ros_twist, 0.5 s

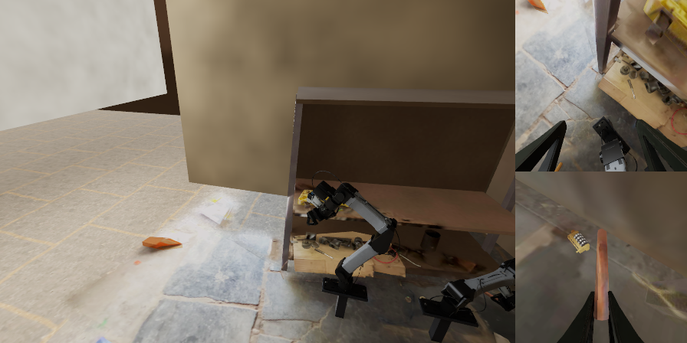R 309 -590 28, 68 32 -66, 57 -80 20, 18. L 90 393 496, 32 39 -86, 76 -65 -2, 92. Camera -971 384 1232, 87 25 -42, 28 -96 0

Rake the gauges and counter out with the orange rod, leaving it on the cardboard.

right_twist: {linear: {x: -0.064, y: 0.084, z: 0.007}, angular: {x: 0.50, y: 0.44, z: 0.16}}
right_gripper: {position: 0.000}
left_twist: {linear: {x: 0.000, y: 0.000, z: 0.000}, angular: {x: 0.00, y: 0.00, z: 0.00}}
left_gripper: {position: 0.092}
